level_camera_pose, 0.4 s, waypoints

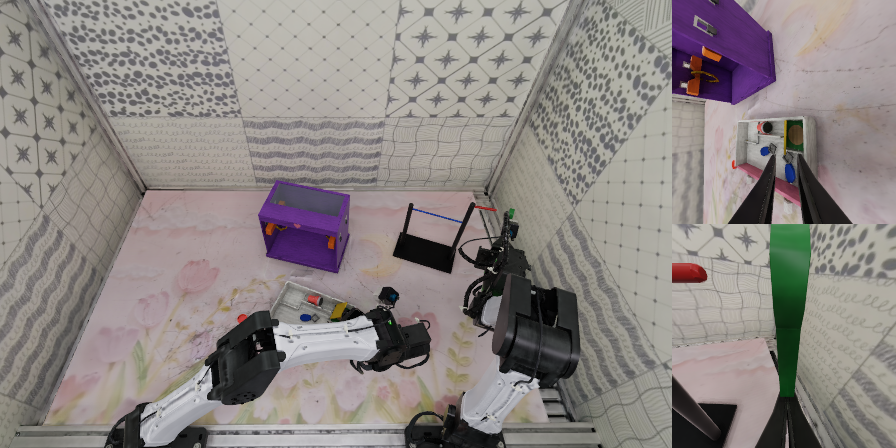R 420 729 542, 39 13 91, 92 -13 -38, 2. L 37 808 371, -28 64 72, 71 64 -29, 23. Camera 884, 0 78 63, 100 -1 0
R605682385539513591592487462002 L509702343472564572571564471023

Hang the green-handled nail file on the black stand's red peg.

R602683386550512586586486451000 L509702343472564572571564471024
